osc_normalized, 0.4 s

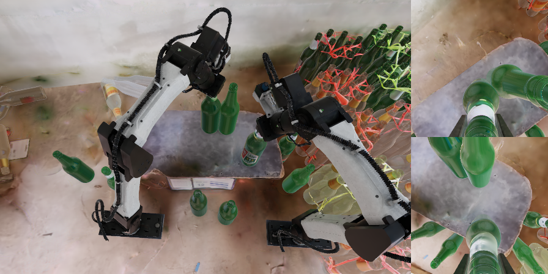R 265 -125 243, 38 25 -89, 50 -87 -3, 28. L 397 31 250, 40 -25 -88, -53 -85 0, 29. Camera -99 26 871, 45 2 -89, 6 -100 0

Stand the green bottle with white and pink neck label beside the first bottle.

[0.000, 0.000, 0.000, 0.000, 0.000, 0.000, 1.00, 0.006, -0.005, -0.026, 0.005, 0.007, 0.003, 1.00]
